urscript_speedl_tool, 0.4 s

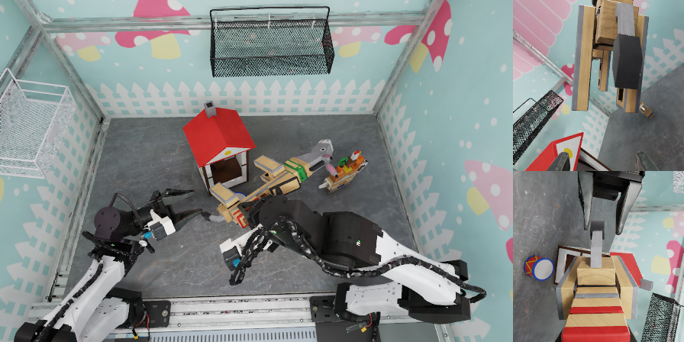R -13 609 257, -62 58 52, -39 -81 44, 31. L -144 692 318, 95 -13 28, 28 74 -61, 48. Camera 986, 1 86 51, 100 -2 0

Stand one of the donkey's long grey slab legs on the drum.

speedl(in_tool([0.017, -0.048, 0.038, 0.22, 0.13, -0.15]), a=5) # right
rq_move(255) # right
speedl(in_tool([-0.113, 0.024, 0.005, -0.20, -0.34, -0.35]), a=5) # left
rq_move(116) # left
